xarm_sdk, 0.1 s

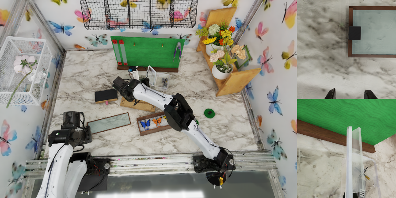R 438 10 91, 75 -49 -45, -16 -79 59, 4. L 132 324 66, 25 6 -97, 24 -97 0, 33. Camera -91 16 901, 45 -1 -89, -3 -100 0
right.set_servo_cartesian([438.3, 10.2, 91.4, 127.2, -42.5, 30.0])
right.set_gripper_position(36)
left.set_servo_cartesian([132.2, 323.8, 66.4, -179.9, -15.0, 13.6])
left.set_gripper_position(299)

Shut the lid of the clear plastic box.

right.set_servo_cartesian([437.9, 8.4, 90.3, 130.2, -44.7, 27.6])
right.set_gripper_position(9)
left.set_servo_cartesian([132.3, 324.0, 66.4, -179.8, -14.9, 13.7])
left.set_gripper_position(306)
